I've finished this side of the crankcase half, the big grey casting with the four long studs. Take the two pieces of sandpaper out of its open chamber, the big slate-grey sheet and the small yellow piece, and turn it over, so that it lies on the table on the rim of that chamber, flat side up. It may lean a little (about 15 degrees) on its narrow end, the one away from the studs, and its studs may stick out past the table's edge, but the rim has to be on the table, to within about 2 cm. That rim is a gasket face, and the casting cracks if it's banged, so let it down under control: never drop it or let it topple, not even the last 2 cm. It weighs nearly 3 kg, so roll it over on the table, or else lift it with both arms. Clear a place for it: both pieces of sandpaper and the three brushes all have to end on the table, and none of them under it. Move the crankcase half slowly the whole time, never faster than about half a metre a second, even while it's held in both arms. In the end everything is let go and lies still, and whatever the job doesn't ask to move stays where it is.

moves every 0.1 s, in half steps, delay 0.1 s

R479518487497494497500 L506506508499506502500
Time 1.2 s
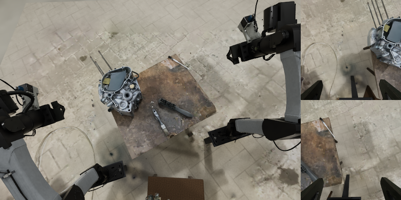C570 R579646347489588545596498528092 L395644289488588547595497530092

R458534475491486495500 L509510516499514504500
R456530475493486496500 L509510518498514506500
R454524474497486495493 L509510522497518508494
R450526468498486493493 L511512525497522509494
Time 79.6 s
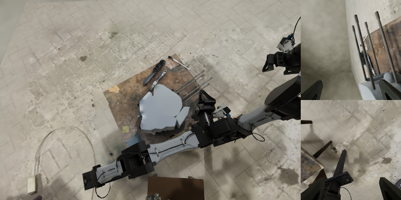C570 R626670337499600502599502484088 L542677313493525597493596474093

L477404499522480472500
L479426499518482479500
L481462500512486489500
L485496499506492500500
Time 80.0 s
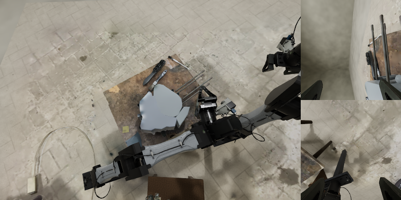C570 R626670337499600502599502484088 L541664313490518598509598482093

L492512499503496505500
L496516501499498508500
L496520499497500509500
L500518500497500508500
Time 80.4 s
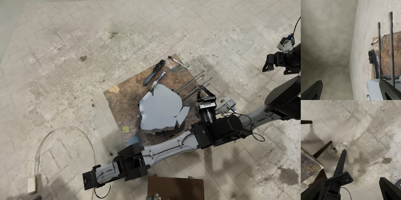C570 R626670337499600502599502484088 L539662313487516598510598485093

L502516501
L502514501
L502514501
L502514501
L502514501
L502512501
L502512501
L502510501
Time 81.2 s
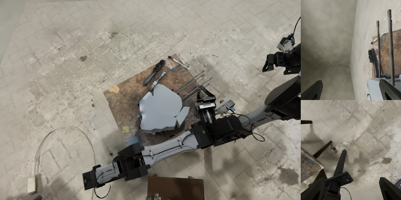C570 R626670337499600502599502484088 L539663313486516598509598485093

L502510501
L502508501
L502508501
L502508501
L502506501
L502504501
hold
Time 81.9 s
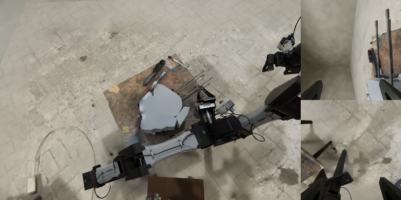C570 R626670337499600502599502484088 L539664313486516598508599485093

done
